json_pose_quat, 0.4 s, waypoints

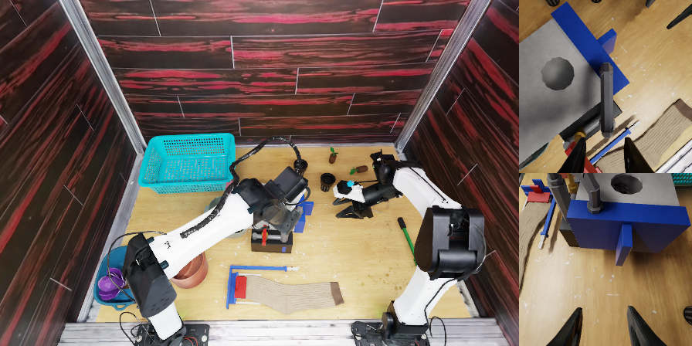R 332 -195 140, 0 73 -68, 100 0 0, 40. L 265 -16 204, 34 -30 -89, -67 -75 0, 36. Camera -117 52 882, 63 0 -78, -1 -100 -1
{"right": {"position": [0.332, -0.195, 0.140], "rotation": [0.283, -0.648, -0.647, -0.285], "gripper": 0.040}, "left": {"position": [0.265, -0.016, 0.204], "rotation": [0.082, 0.908, -0.347, 0.219], "gripper": 0.036}}

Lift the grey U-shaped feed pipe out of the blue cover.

{"right": {"position": [0.331, -0.193, 0.140], "rotation": [0.287, -0.648, -0.646, -0.285]}, "left": {"position": [0.277, -0.025, 0.214], "rotation": [0.088, 0.905, -0.335, 0.245], "gripper": 0.035}}
